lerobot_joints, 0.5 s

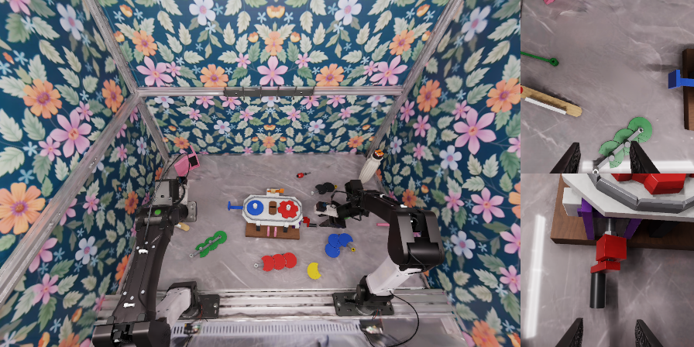R joints -1 96 56 -43 -39 -85, 301 -206 59, 9 62 -78, 100 -8 5, 42. L joints 4 59 61 -56 3 3, 269 314 212, 57 0 -82, 0 -100 0, 41. Camera -119 62 883, 64 -1 -77, -1 -100 0
{"right_j1.pos": -1.4, "right_j2.pos": 96.0, "right_j3.pos": 56.3, "right_j4.pos": -42.6, "right_j5.pos": -38.9, "right_j6.pos": -85.3, "right_grip.pos": 44, "left_j1.pos": 4.4, "left_j2.pos": 58.6, "left_j3.pos": 60.7, "left_j4.pos": -56.3, "left_j5.pos": 3.1, "left_j6.pos": 2.8, "left_grip.pos": 44}

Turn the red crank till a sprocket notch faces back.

{"right_j1.pos": 2.8, "right_j2.pos": 99.2, "right_j3.pos": 51.9, "right_j4.pos": -34.4, "right_j5.pos": -39.8, "right_j6.pos": -79.6, "right_grip.pos": 44, "left_j1.pos": 4.4, "left_j2.pos": 58.6, "left_j3.pos": 60.7, "left_j4.pos": -56.3, "left_j5.pos": 3.1, "left_j6.pos": 2.8, "left_grip.pos": 45}
